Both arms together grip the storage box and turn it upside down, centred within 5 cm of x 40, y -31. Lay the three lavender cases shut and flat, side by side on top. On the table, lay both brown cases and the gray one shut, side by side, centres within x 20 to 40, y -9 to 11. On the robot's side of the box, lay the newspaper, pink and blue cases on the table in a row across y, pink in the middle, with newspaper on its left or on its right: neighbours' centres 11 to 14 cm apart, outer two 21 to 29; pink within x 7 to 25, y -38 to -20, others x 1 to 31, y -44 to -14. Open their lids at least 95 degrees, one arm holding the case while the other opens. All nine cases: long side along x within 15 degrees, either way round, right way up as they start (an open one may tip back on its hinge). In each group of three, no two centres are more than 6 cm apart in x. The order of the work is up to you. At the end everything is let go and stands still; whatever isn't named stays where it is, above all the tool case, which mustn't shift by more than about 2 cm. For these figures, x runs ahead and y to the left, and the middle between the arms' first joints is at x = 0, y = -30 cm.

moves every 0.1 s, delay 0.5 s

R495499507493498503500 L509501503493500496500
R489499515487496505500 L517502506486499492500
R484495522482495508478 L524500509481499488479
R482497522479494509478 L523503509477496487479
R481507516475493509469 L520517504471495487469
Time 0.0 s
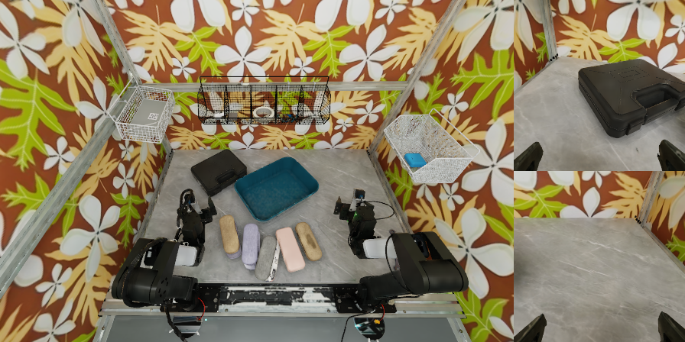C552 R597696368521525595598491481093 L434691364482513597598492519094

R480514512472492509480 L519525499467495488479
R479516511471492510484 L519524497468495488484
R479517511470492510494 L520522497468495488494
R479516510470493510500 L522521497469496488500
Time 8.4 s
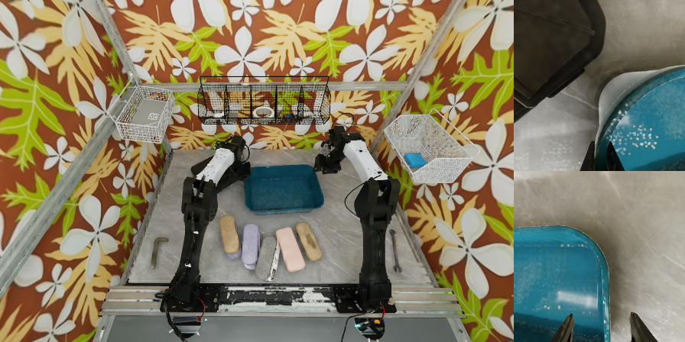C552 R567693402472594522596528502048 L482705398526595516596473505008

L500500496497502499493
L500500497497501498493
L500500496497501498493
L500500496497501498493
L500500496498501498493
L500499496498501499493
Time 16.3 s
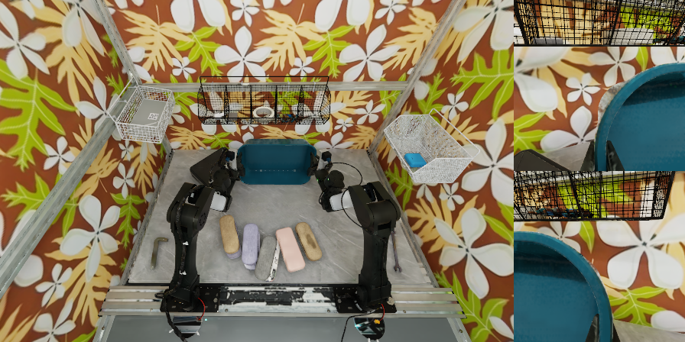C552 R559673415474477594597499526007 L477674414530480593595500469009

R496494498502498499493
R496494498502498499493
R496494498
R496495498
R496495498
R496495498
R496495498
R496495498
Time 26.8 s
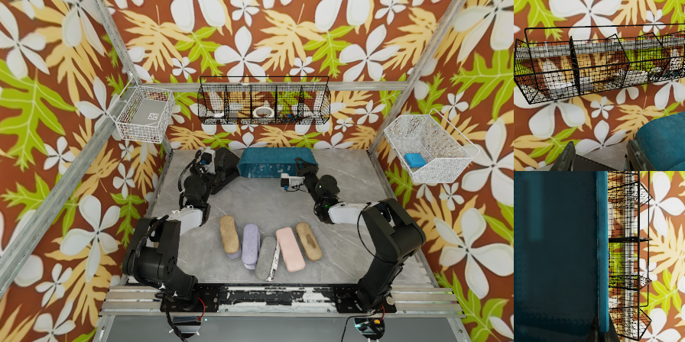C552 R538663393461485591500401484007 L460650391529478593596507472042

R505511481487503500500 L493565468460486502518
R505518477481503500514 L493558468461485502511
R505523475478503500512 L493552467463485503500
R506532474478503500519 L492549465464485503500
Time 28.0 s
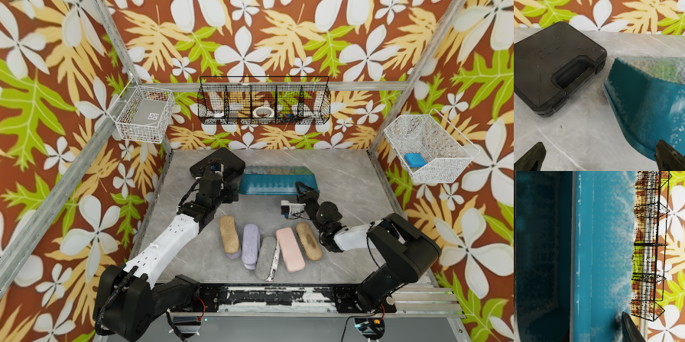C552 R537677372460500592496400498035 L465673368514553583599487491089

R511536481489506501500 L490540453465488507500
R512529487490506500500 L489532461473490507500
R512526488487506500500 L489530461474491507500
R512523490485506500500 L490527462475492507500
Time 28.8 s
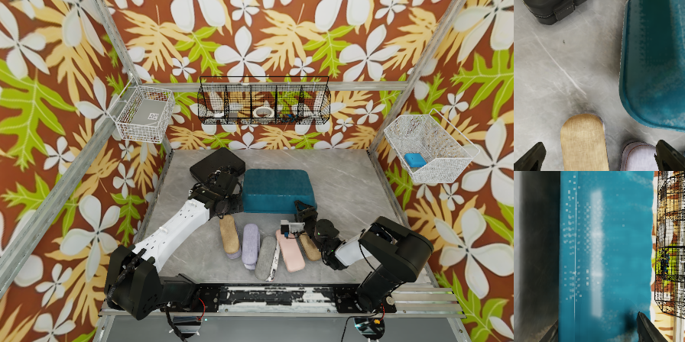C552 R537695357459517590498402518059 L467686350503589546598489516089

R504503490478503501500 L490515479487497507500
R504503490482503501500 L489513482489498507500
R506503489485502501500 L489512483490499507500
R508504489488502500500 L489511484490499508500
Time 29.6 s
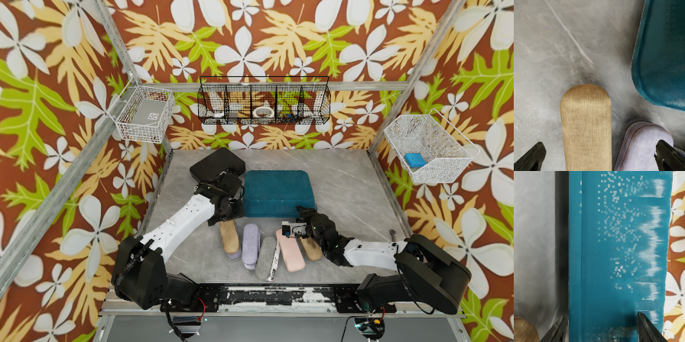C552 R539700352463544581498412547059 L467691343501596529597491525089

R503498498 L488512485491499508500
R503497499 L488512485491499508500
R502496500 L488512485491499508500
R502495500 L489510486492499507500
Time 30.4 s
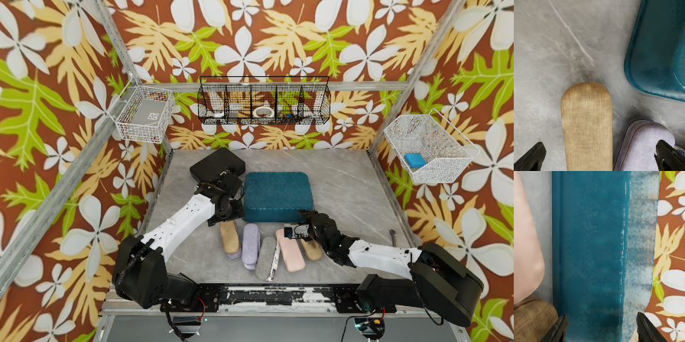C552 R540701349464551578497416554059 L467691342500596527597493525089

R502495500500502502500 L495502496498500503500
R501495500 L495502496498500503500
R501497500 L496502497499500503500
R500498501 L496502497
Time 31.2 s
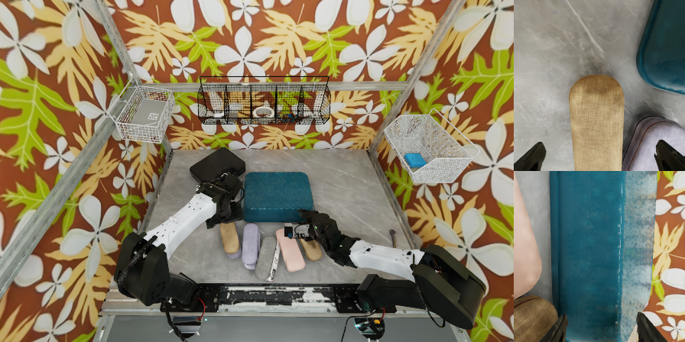C552 R540700348463551578499416554059 L466693340497597523597497526089

R500498501 L496502496
R500498501 L496502497
R500498501 L495502497
R500498501 L495502497
L495502497
L495502497
L495502497
L496502497
L497502497
L498502498
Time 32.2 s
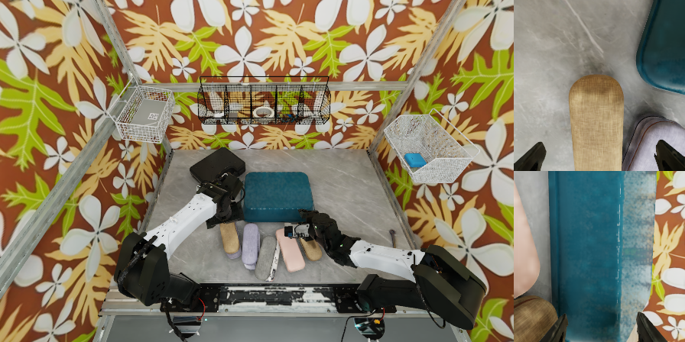C552 R540700348463551578499416554058 L466693340497597523597497526089

L498502498
L499502498
R501485497 L498515499
R502471494 L497529500499499500500
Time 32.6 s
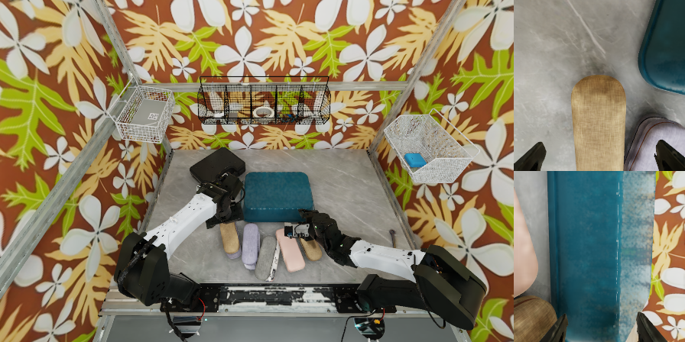C552 R540700349464551578499416554058 L465693340495597523597498526089

R502471495 L497529499
R499479492497503501500 L499530501
R498493489492506499500 L501528505
R492502488488511501500 L501528505
R489502490488516505500 L500526504
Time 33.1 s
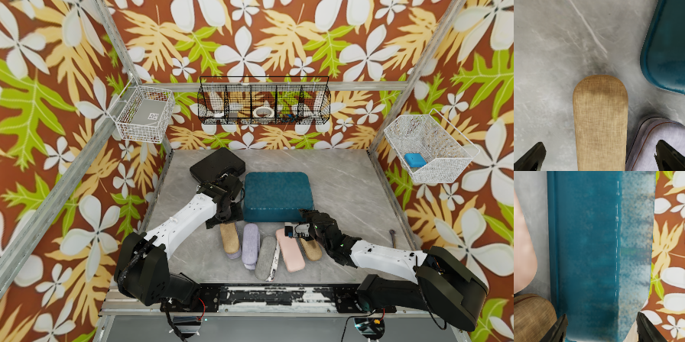C552 R541700348464551578499416555058 L465693340495597523597499526089

R487508492487520507507 L501518506
R488516493485523507507 L501512505
R489517494485525508507 L501509504502499499481
R489515494486526509500 L500507502501499499481
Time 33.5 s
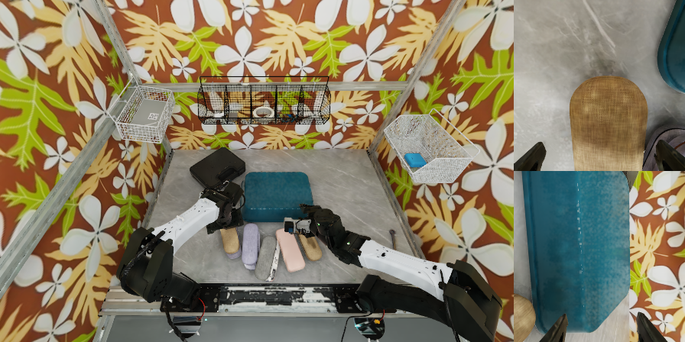C552 R539688347463548580503415553058 L464702338494598520597501526089

R489513493487526509506 L500506501500499500474
R489514492487526509505 L499506500500499500484
R489515492487525509500 L499503499499499500482
R490515491487525508500 L499500499499499500483
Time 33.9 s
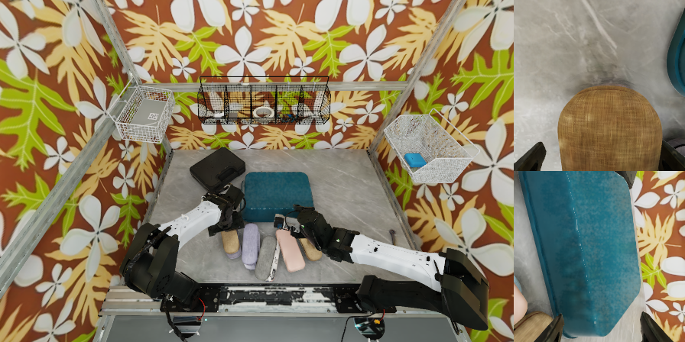C552 R530685344470555578519423561065 L465708339494598521597500526085

R490516491486525508500 L498490500499500500483
R489516490486525507500 L497480500500500500483
R489516490486525507500 L486475504500502500490
R490518488486524506500 L474475507501503499490
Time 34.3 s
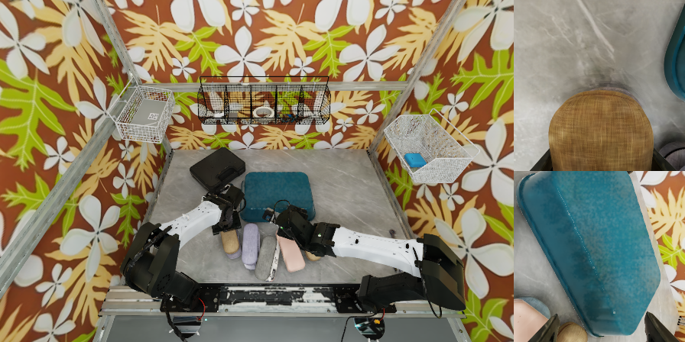C552 R522686343480561576542435563072 L465708340494597522597500526063

R493518488487522505500 L462484508501505499490
R495518488487519504500 L459493507501509499490
R496518488488517503500 L461500507501512498490
R499517489490512500500 L475503503500512498490
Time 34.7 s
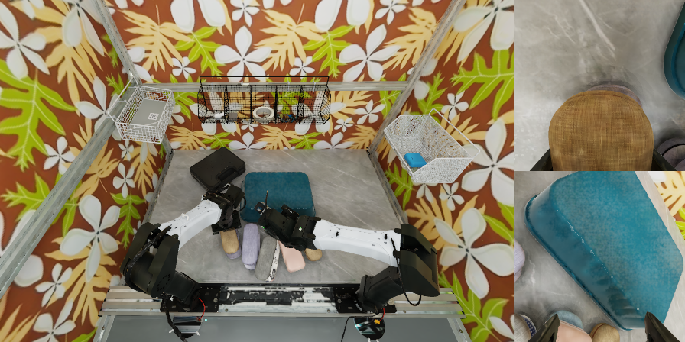C552 R516686342488568573561447560072 L465707339494598521597501526063

R498518489491511500500 L476505504501513498490
R497518489490511500500 L475505508502513497490
R493517490490512501500 L466507510503512497490
R495516491491509500500 L473506509503511497490
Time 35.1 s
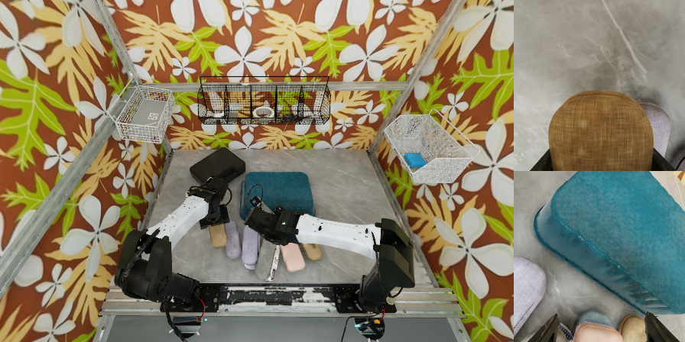C552 R509687341495574567579462548072 L452703343492597521596502527063

R496517490491510499500 L475508509502513498490
R496517489490510499500 L474510510502514497490
R492517489489512500500 L466512511502513497490
R497518489491509499500 L473508511503511498490
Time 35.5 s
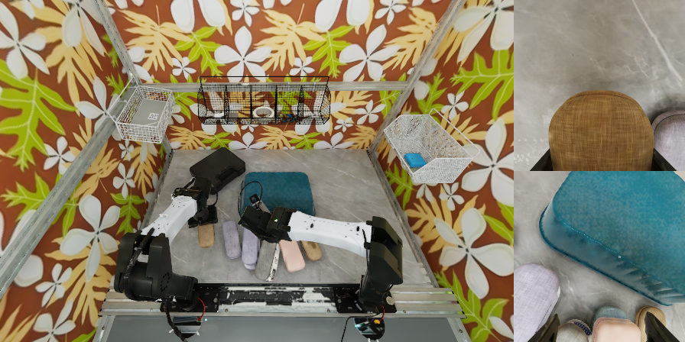C552 R506687339498578562587470540072 L441704344494598520598502521063

R496518488490511500500 L476508513504512498490
R495518488489512500500 L478508515504512498490
R492518489489512500500 L477508517505511497490
R491519487488514501500 L481509517505509498490
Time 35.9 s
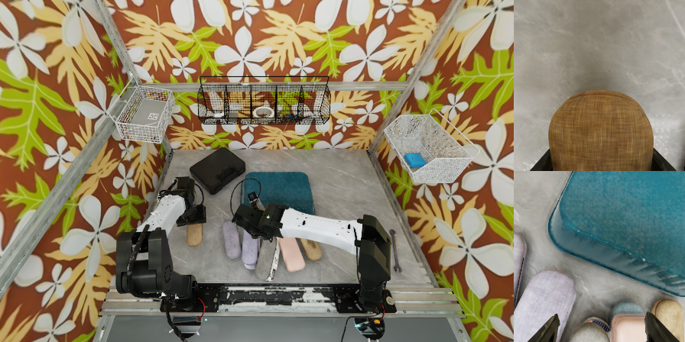C552 R502688339499582557592478533072 L429707346496598519599501515063

R492520486487514501500 L489508517507508498490
R493519487488513500500 L495507515507507498490
R496519487489512499500 L498505513506505498490
R499519488489510498500 L500505509505504498490
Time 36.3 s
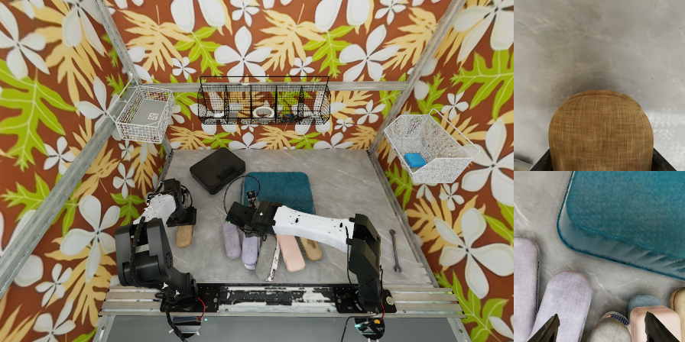C552 R497688338499585552596487523072 L420711346497599517600501509063

R499519488490509497500 L502505507504503498490
R499519489491508497500 L503505505504502498490
R501519490492506496500 L503505503503502497490
R502519490492506496500 L503505502502502497490
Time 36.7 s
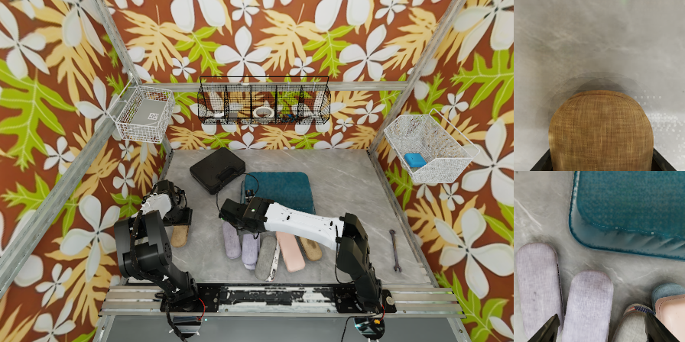C552 R492688336498589545599497511072 L415715349498598518600501505063

R500518491492506496500 L503504503502502497490
R501518492493505496500 L503503503502502497490
R504518493494503494500 L503502503503502497490
R508519493495501493500 L503502503503502498490
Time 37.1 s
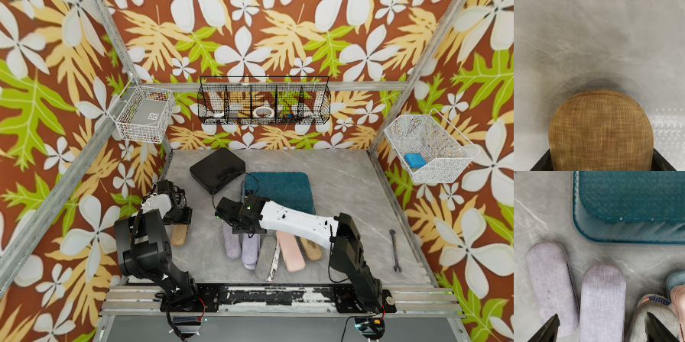C552 R489689335497592540600502501072 L414715350498598520600502503063

R508518494496500493500 L503502503503502498490
R507518495496499493500 L503502503503502498490
R507518495497499493500 L503502502502502497490
R508518495497499493500 L503502502502502497490
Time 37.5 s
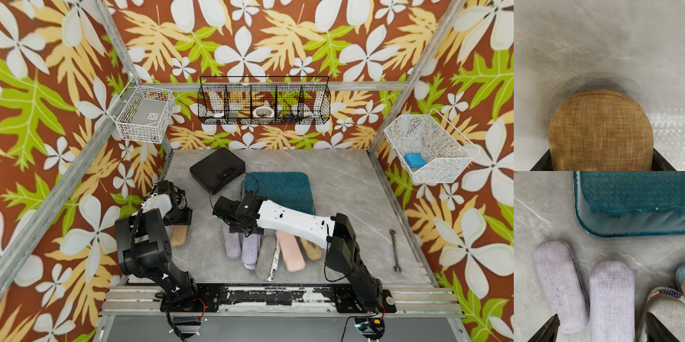C552 R487689334496593537600506496072 L415716350498598520600501503063

R508517495497499493500 L503501502502502497490
R508518495497499493500 L503502502502502497490
R508518495497499493500 L503502502502502497490
R508518495497499493500 L503502502502501497490
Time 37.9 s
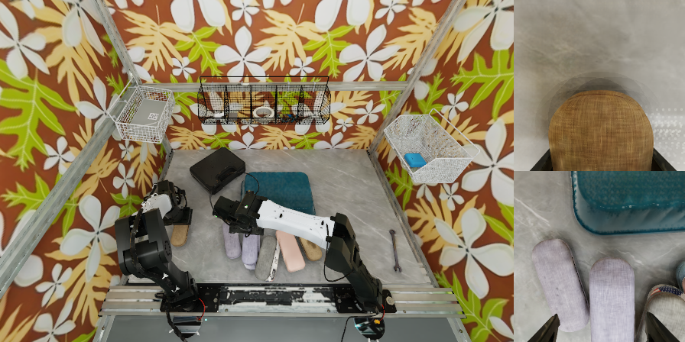C552 R487689334497593536600506494072 L414716350498598520600502503063

R508518495497499493500 L503502502502501497490
R508518495497499493500 L503502502502501497490
R506516496497499493500 L503502502502501497490
R505512496497499494500 L503502502502501497490
R504508497498499496500 L503502502502501498490
R502502498 L502501501
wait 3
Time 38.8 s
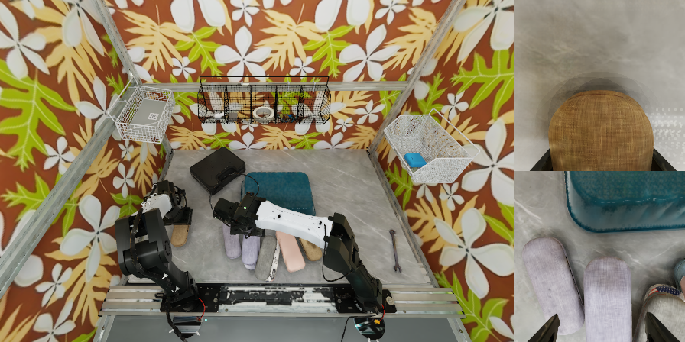C552 R488692333500594534600502494072 L415716351499598521600501503063

hold
hold
hold
hold
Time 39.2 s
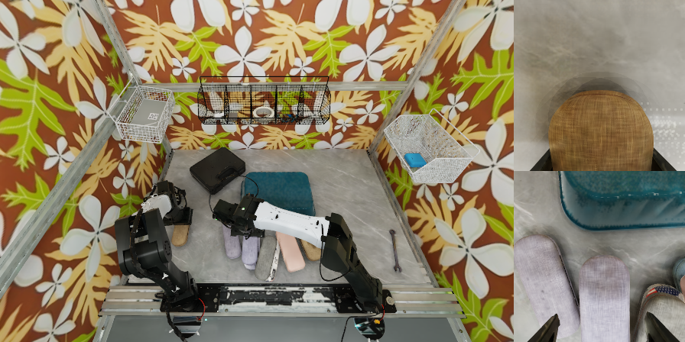C552 R489694333502594533600500494072 L415716351500598522600500503063

hold
hold
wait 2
R500512501500499500500 L500500500500500500508
R500524501500497500500
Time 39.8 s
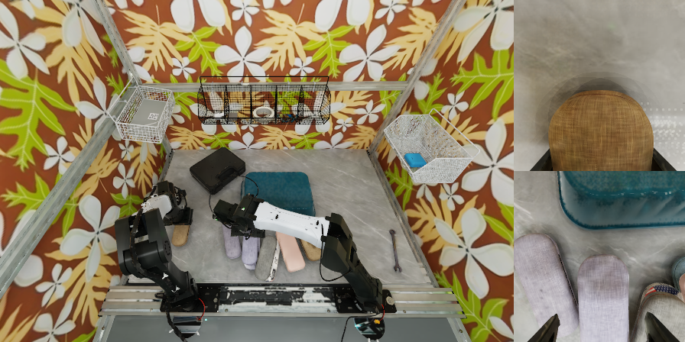C552 R489694333502594533600499495072 L415717351500598522600499502063

R500532501 L500498500500500500514
R496529503501498503500 L500496500500500500512
R491519505502499506500 L500486500500500500513
R491516505502500506500 L500476500500500500506
R493511505502500505500 L500462501
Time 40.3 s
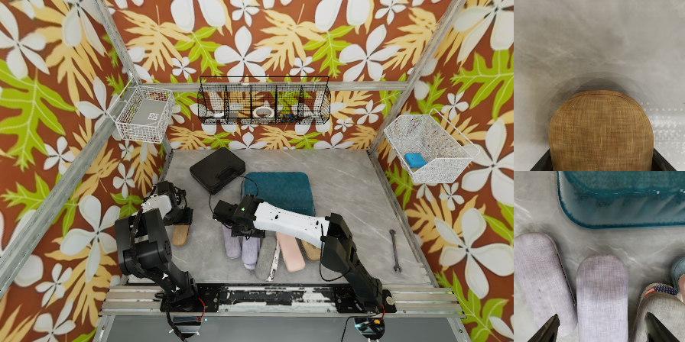C552 R489694333503594533600499495072 L415717351500598522600499502063

R493508505502500505500 L500451503
R494505505502500504492 L510456498502499500500
R496503504502501503492 L520466491502497499500
R497501504501501503486 L520481488499497498500
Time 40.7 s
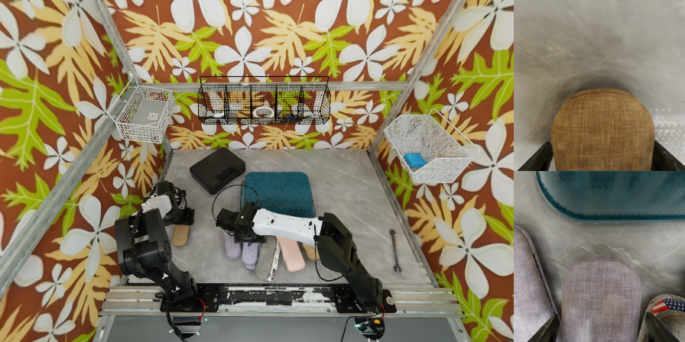C552 R491707332505595531600495498072 L415716350501598521600499502078

R498500504501501502490 L514491490498497498500
R499499503501501502484 L507499492497497498500
R499499503501501502485 L504500494498497499500
R500491503501501502485 L503500495498498499500
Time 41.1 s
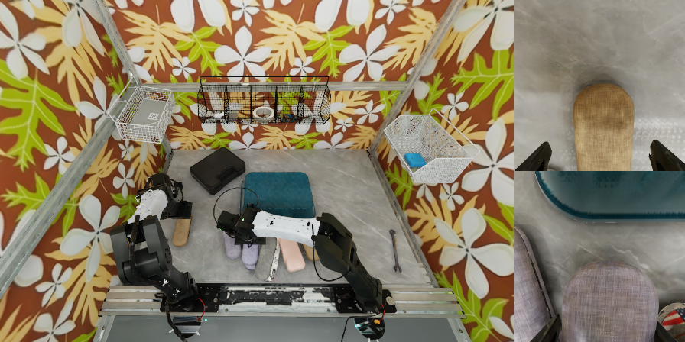C552 R490710332503595532600497499067 L415704352499597525600500502080

R500483503 L503499495
R502472506 L517499491500496499508
R504461510501501503490 L532498487502493498508
R505455512502501503490 L541497485504491498505
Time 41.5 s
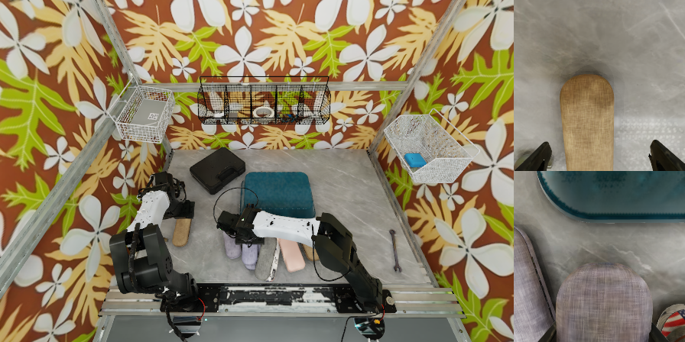C552 R490710332503595532600497499060 L419701351500597526600499502080

R512454517502501503490 L542495488506489498500
R519452524502501503490 L538496490507487499500
R524451529502501504490 L538498490507485499500
R518457524502501504490 L525498494506487499500
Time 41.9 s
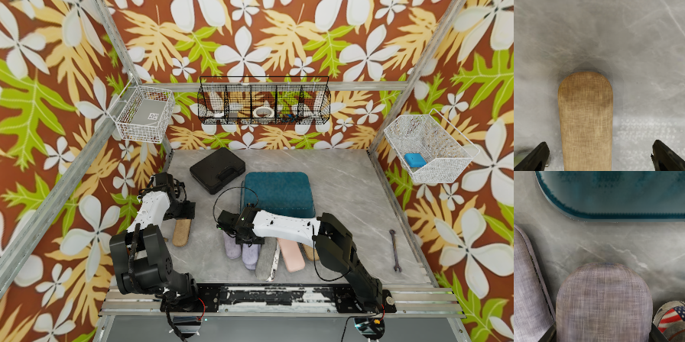C552 R490708332504595531600496499060 L421701349501597525600498504085

R519460524502500504490 L524497495506486499500
R521464526502500504490 L526498494507485500500
R526463531502500504490 L536499491507486500500
R521465526503500505490 L526498493506487500500
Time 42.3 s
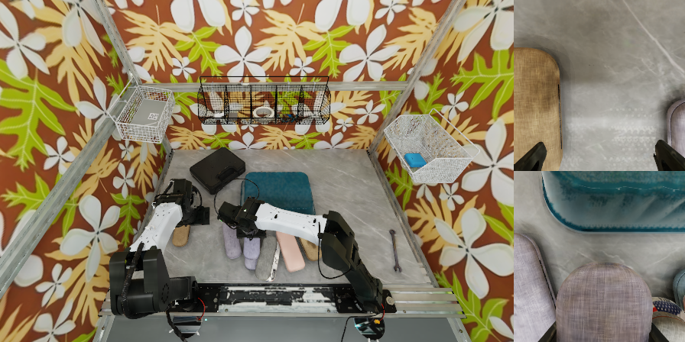C552 R493700336504595531600496499060 L437701343503596529600494507088

R522466529504500505490 L520497496507485499500
R522467530503499505490 L520497496507484500500
R525468533503499505490 L528497493508485500500
R520471527503499505490 L521497496507487500500
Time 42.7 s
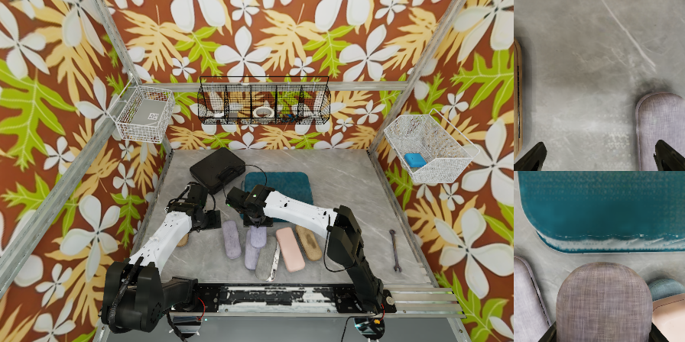C552 R500694343505595530600495499060 L448702340503594533599492513088

R523473529504499505490 L511497499506487500500
R523474530504499505490 L505498501505487501500
R525473534504499505490 L507498500505489501500
R519473528505499506490 L506499500504492502500
